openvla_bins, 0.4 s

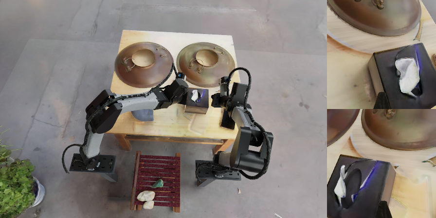R 255 -62 999, -33 -28 90, 94 0 34, 0. L 106 -75 1005, 47 -19 86, 87 22 -43, 0. Camera 1437, 1 -47 -88

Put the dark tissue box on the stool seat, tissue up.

127 133 144 129 127 127 0 130 135 143 128 128 127 0
